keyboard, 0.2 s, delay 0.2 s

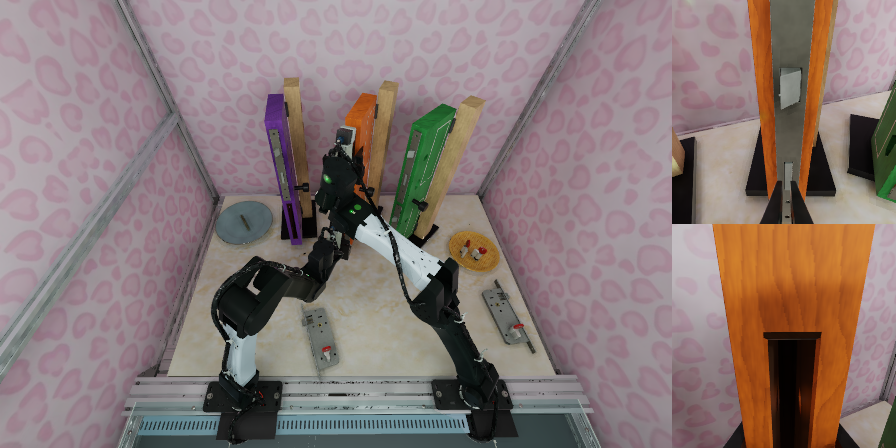R 46 453 618, 36 -8 93, 93 0 -37, 40. L 22 732 561, 37 11 92, 93 -1 -37, 5. Camera 883, 0 78 63, 100 0 0

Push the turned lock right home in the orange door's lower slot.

R> x40
